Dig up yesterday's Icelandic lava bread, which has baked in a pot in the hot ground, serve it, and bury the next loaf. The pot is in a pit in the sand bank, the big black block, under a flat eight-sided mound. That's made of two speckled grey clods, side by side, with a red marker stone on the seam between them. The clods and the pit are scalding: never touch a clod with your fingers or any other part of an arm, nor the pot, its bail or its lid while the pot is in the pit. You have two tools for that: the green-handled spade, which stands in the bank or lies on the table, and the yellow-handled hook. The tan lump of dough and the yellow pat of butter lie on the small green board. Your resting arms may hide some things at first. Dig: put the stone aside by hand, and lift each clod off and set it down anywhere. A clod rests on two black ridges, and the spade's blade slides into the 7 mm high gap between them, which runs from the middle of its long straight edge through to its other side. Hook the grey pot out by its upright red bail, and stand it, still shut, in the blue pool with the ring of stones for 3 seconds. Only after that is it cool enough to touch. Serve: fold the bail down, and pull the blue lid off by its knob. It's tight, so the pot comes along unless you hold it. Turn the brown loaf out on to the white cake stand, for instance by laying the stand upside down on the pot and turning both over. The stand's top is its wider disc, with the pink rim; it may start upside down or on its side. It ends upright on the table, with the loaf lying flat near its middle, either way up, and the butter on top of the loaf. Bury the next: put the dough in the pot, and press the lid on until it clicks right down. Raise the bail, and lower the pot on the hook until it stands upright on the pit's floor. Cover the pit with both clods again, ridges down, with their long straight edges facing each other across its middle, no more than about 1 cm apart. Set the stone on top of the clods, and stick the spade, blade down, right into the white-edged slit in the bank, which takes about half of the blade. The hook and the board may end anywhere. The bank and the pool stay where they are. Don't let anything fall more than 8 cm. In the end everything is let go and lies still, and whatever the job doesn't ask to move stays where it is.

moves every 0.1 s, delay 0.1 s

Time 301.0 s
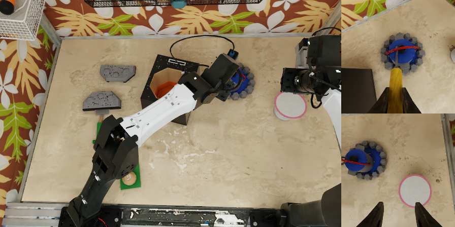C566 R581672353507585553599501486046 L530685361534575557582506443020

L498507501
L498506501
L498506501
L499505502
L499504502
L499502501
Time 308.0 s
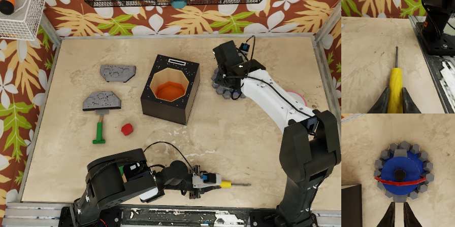C566 R542695371518584551591505460013 L526717280594534497496501400020

L502499498
L502499498
L502499498
L501499498
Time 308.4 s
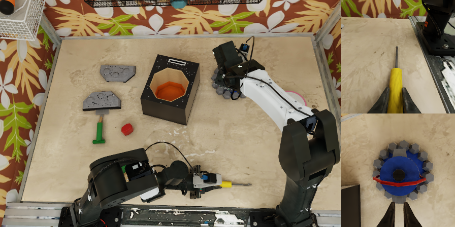C566 R542696371518584551591504460013 L526718280594533497496501400020

L501499498
L501498499
hold
hold
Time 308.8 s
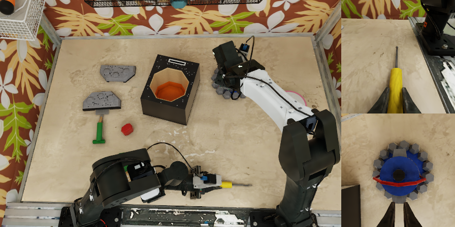C566 R542696371518584551591504460013 L526718280595532497496502400019

hold
hold
hold
hold
R502502508500498499500 L500500500500501501534
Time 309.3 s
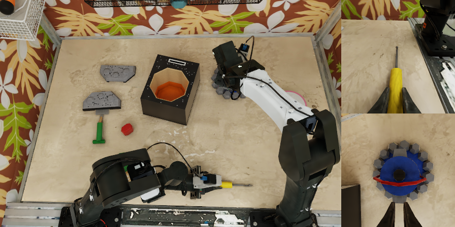C566 R542696371518584551591504460013 L526717280595531496495502400019

R505506516499497497500 L500501500500500501534
R509503523500497497500 L500501500500500501527
R512500525501497497500
R518496526502499497500 L492493501499499501500
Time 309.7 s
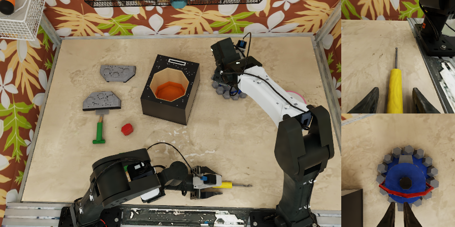C566 R542696376518583552592504462013 L526717280595531496495502400052

R518495528503499498500 L484486500498498501500
R516500528 L479478500498497500500
R516506527501500498500 L480473500499497498500
R515512526 L483479508499495501500
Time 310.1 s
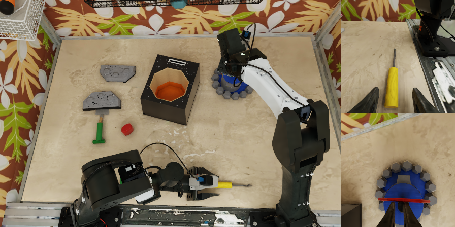C566 R547694386520581556592504461013 L522711279595530496495503400052

R515516524499501498500 L484489514497493506500
R514519522 L483491519496491510500
R513522521498501499500 L481492522496490513500
R512523516 L476490526493487517500
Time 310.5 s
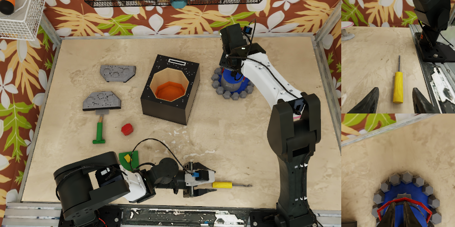C566 R549699393522580555592503460013 L520705282595531500499502400052

R511522513498501499500 L472489529491484520500
R510521509 L470485533491482521500
R508520509498501500500 L467484533491481521500
R508518505497501499500 L463485533489480523500
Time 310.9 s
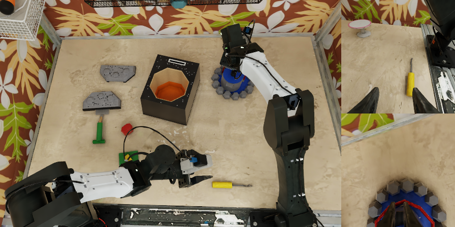C566 R551704398523580555591503458013 L514692293590542513514500401052

R507515501496500500500 L460486533488478524500
R504500491497499500500 L458484538488476526500
R502488484498498500500 L456483541488474528500
R500475478499498501500 L457483539489475527500
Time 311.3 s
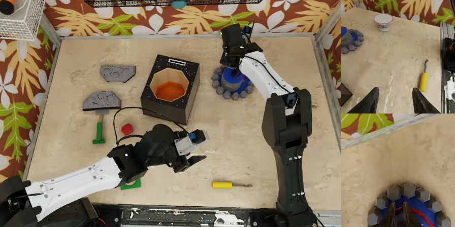C566 R552705399523580556591503458013 L509682304579555525531498405052

R497462474501497501500 L457483534489477526500
R496454475503497502500 L464485524492483518500
R493449477505497503500 L471483516495488511500
R495463483504497502500 L478493506497492507500
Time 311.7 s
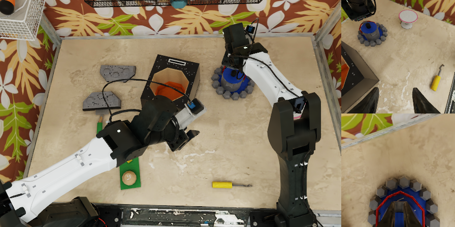C566 R551694393522578558591504459013 L501669316564568537549501413052

R498479488 L484497502498495504500
R501494491 L488500501498496503500
R501500492 L490499502499496502500
R501500493 L491497502500496501500
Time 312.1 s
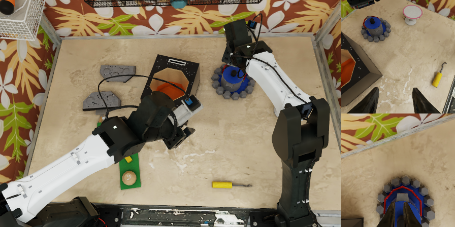C566 R550689392521577560592506460013 L500669316561570536550501413052

R501499493 L492496503500496501500
R501497494 L493496502500497500500
R500494496 L495495502
R500492498 L498495501
